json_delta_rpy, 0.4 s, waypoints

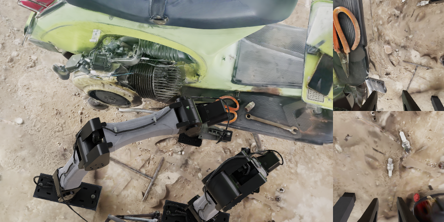R 148 -343 136, 0 0 -100, 9 -100 0, 28. L 241 -154 343, 18 -10 -98, -98 3 -19, 38. Camera -155 -150 1559, 34 7 -94, 21 -98 0

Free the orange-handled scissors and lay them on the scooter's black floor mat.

{"right": {"position": {"x": -0.4, "y": 0.9, "z": 0.0}, "rotation": {"roll": -0.2, "pitch": -0.2, "yaw": 0.3}, "grip": 0.30}, "left": {"position": {"x": -0.9, "y": -3.7, "z": 23.1}, "rotation": {"roll": -2.4, "pitch": -3.5, "yaw": 0.8}, "grip": 0.42}}
